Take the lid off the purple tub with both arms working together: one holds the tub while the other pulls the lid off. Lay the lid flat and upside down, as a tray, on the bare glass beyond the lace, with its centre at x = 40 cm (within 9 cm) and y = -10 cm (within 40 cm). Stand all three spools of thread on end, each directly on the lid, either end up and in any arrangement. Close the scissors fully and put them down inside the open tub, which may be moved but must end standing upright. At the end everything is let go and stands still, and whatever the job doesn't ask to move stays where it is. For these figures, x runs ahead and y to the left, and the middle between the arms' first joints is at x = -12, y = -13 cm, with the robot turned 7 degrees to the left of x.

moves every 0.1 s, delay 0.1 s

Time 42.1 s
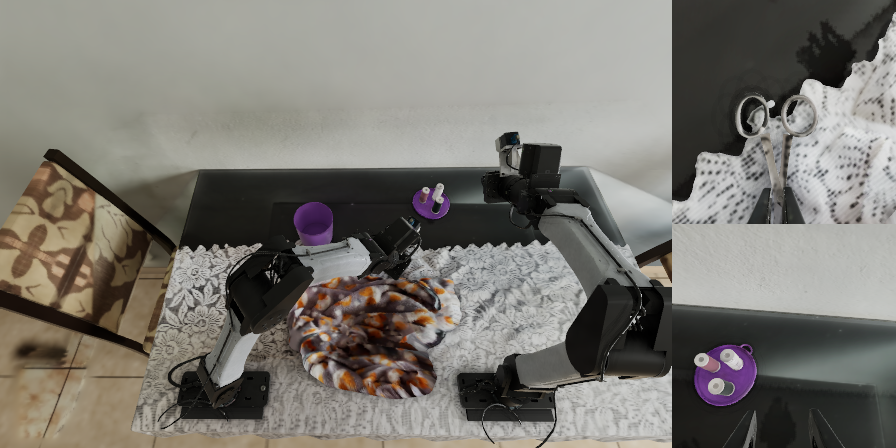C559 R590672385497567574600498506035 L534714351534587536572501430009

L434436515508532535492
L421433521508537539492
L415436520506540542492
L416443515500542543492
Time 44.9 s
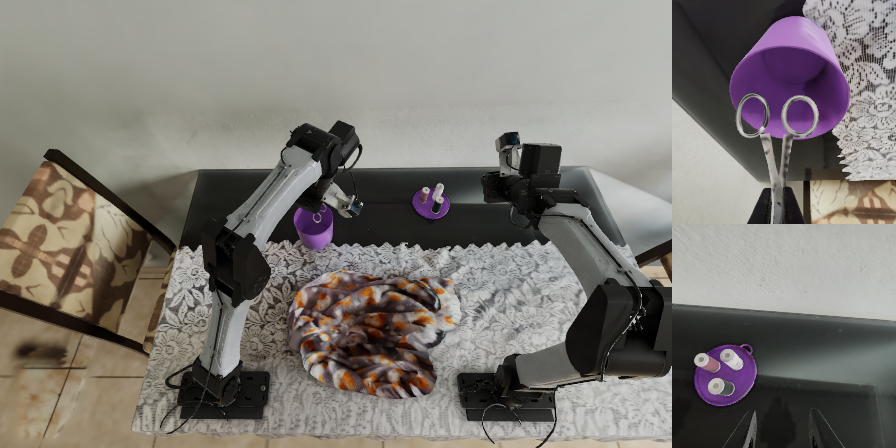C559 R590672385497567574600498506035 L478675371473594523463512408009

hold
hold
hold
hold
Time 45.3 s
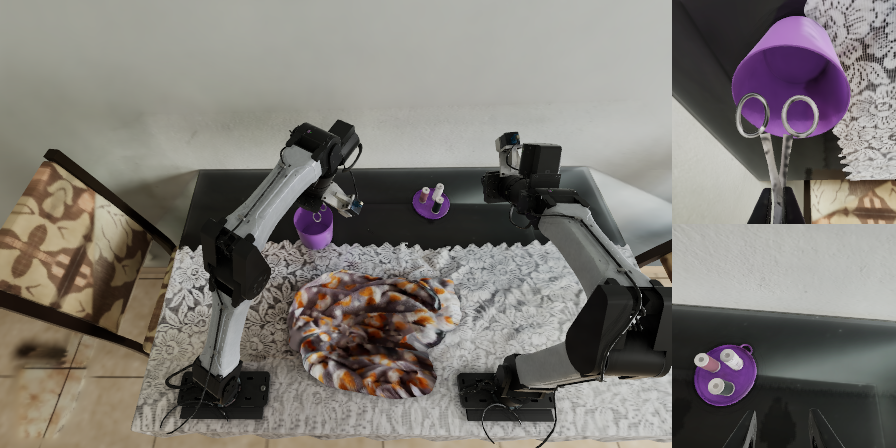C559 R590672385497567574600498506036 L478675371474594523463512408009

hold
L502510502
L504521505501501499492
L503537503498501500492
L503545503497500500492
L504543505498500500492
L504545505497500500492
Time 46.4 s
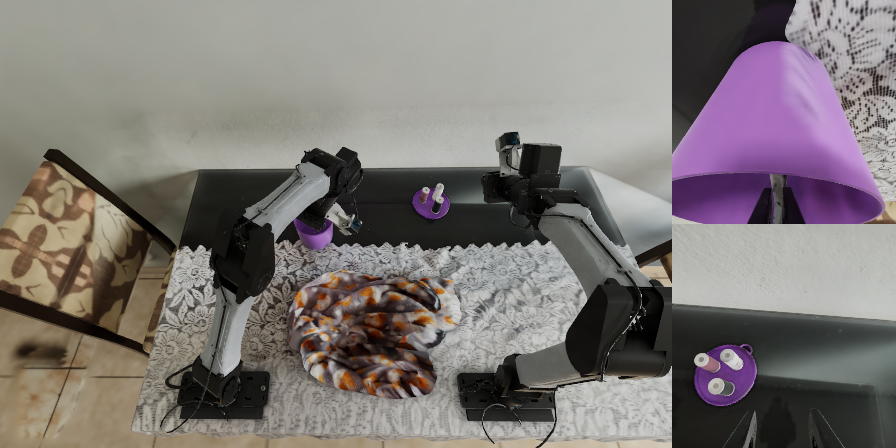C559 R590672385497567574600498506036 L477697371469594516462502408009

L501515499497500499514
L500512498
L499510496497500500509
L499510494496500500500
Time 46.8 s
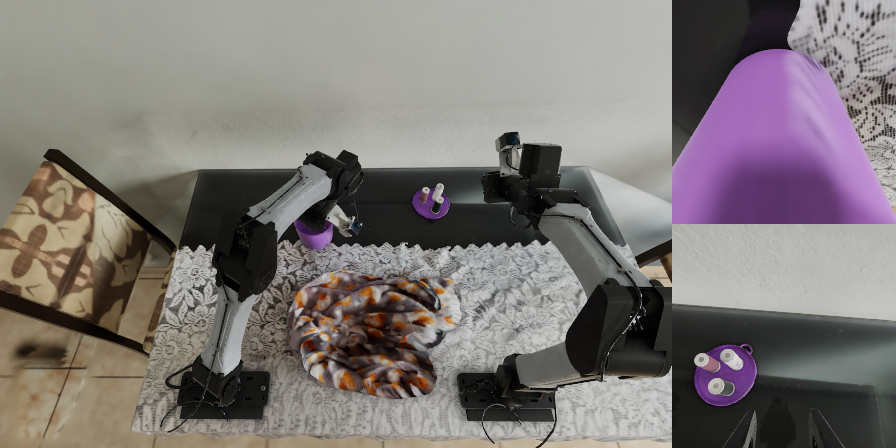C559 R590672385497567574600498506036 L477699371468594515461502408021

L497498489494500502500
L495486486492501503500
L495467486492500502500
L497453487494499501500
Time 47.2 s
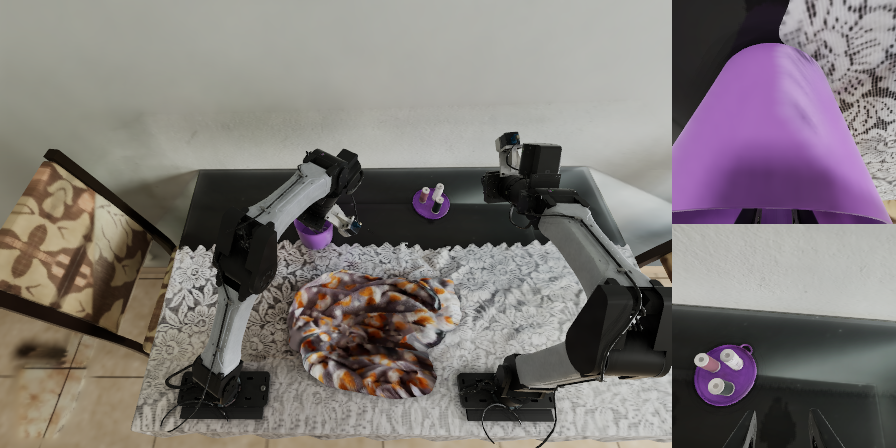C559 R590672385497567574600498506036 L477696370467593513461500408020

L493442492502489493500
L489437495508480487500
L469450490510465482510
L454456485511455479510
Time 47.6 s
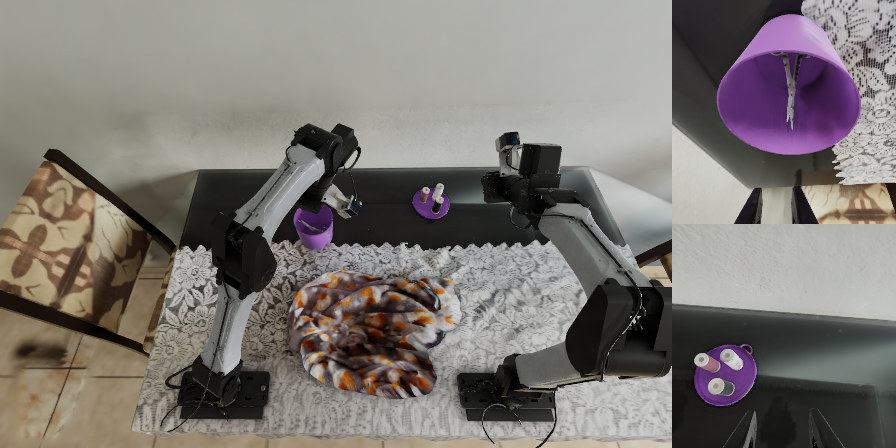C559 R590672385497567574600498506036 L475679373472594517471508405022

L448461480510454479506
L453467483510457480500
L468475488508466483500
L477481491507473485500
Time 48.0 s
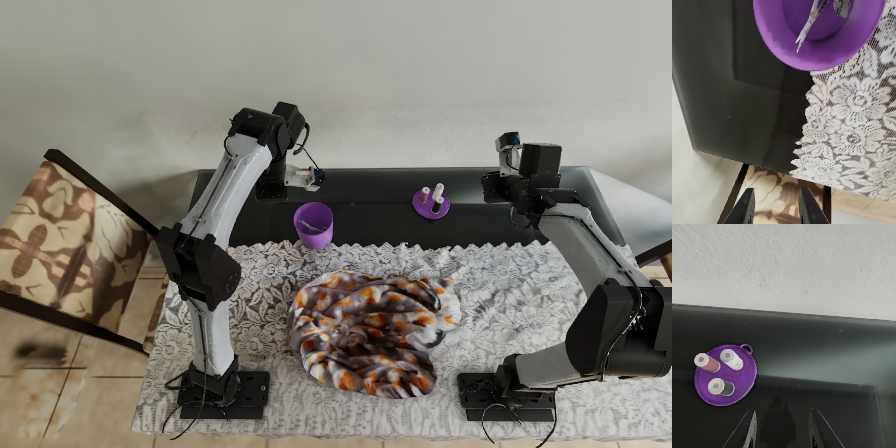C559 R590672385497567574600498506036 L456666369480597516516519403029

L487486494506482489500
L492488494505488492500
L499491496504493494500
L503494497503496495500
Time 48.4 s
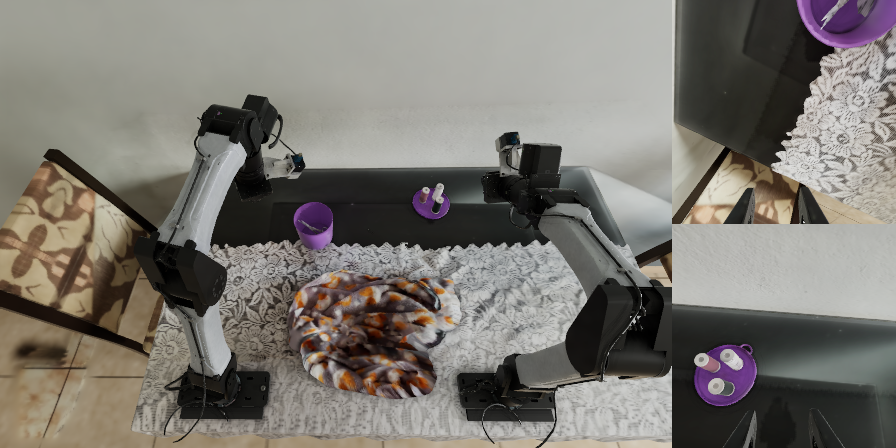C559 R590672385497567574600498506036 L449662368484597517535522409029

L504496497502498495500
L504496497502498496500
L504496498502498496500
L503496499502499496500
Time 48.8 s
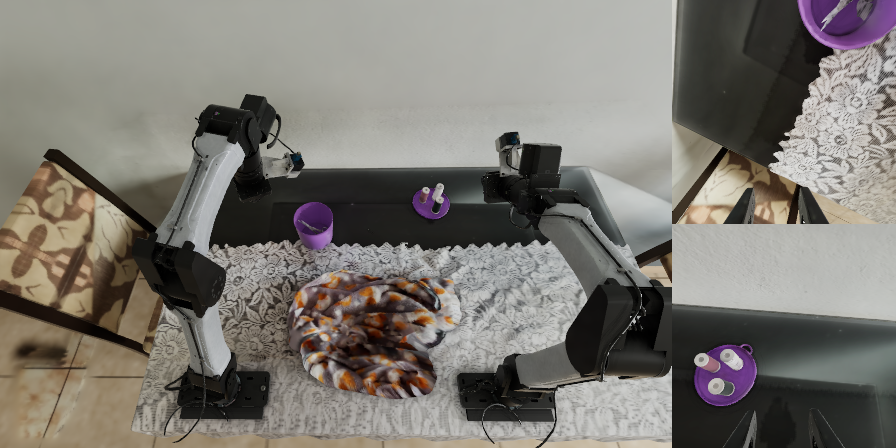C559 R590672385497567574600498506036 L449662367485597517537521410029

L503497500502499497500
hold
hold
hold
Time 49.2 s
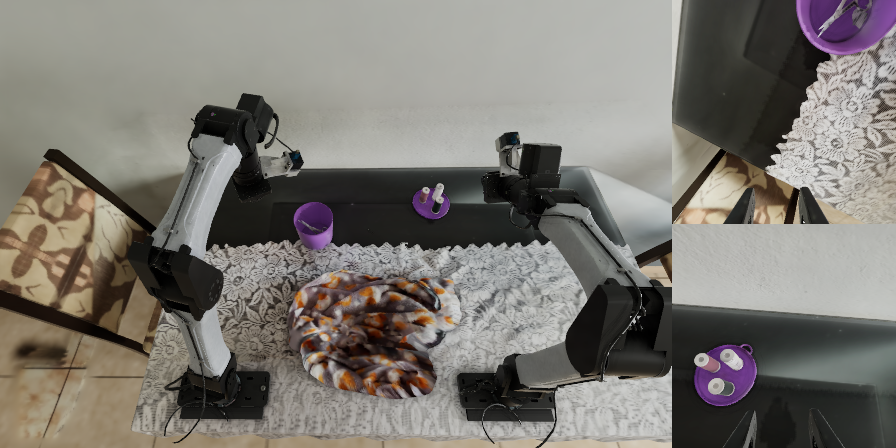C559 R590672385497567574600498506036 L450660367488598518539522410029

hold
hold
hold
hold
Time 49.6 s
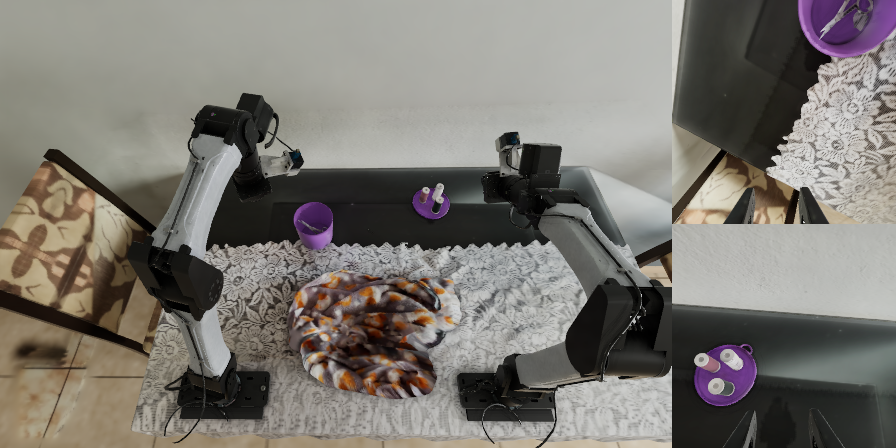C559 R590671385497567574600498506036 L450660367489598519539522411029

hold
hold
hold
hold
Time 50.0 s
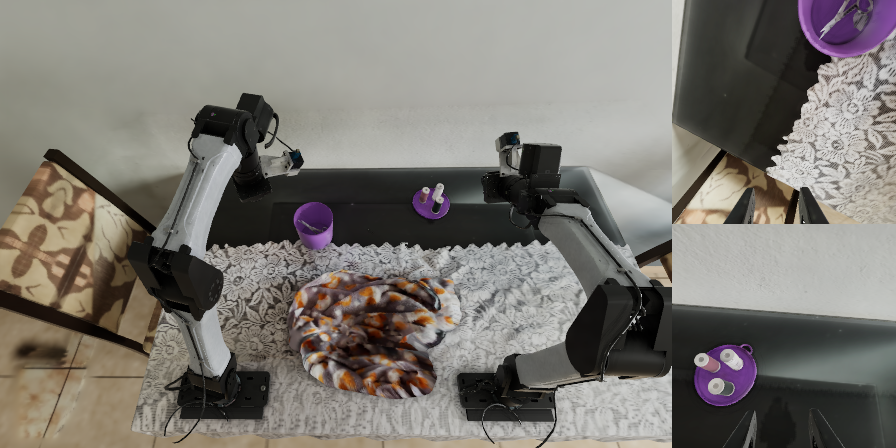C559 R590672385497567574600498506036 L450660367489598519539522411029

hold
hold
hold
hold
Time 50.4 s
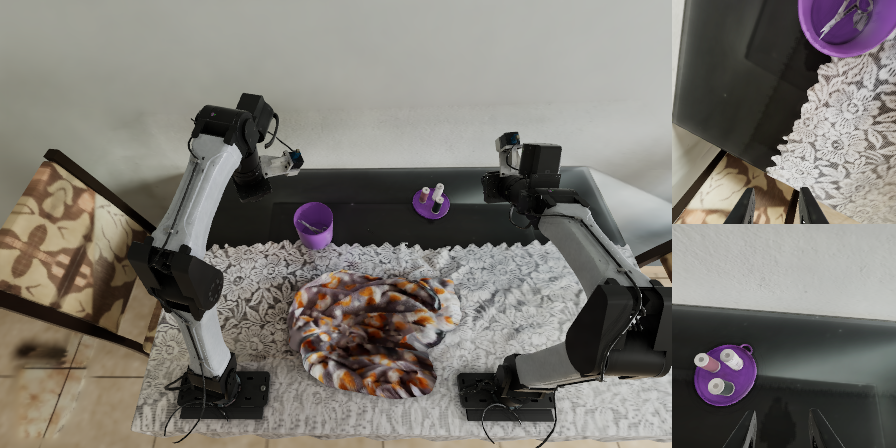C559 R590672385497567574600498506036 L450660367489598519539522411029

hold
hold
hold
hold
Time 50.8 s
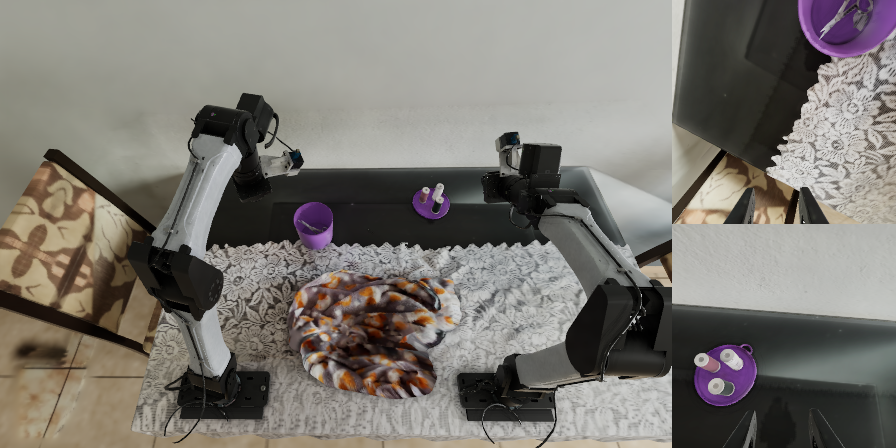C559 R590672385497567574600498506036 L450660367489598519539522411029

done
